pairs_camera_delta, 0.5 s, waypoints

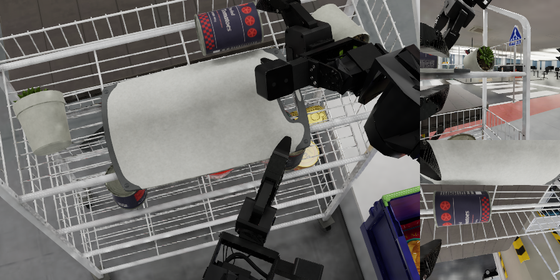R 76 -185 1105, -54 -33 77, -12 -88 -46, 91. L 129 10 1108, 39 -86 33, 2 36 93, 46. Camera 1093, 0 -33 -95

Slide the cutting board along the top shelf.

R: position x=-1 y=+0 z=+1 rotation rx=+0.0 ry=+0.1 rz=-0.2 | L: position x=+2 y=-1 z=+0 rotation rx=+0.0 ry=-0.1 rz=+0.2 grip=-45
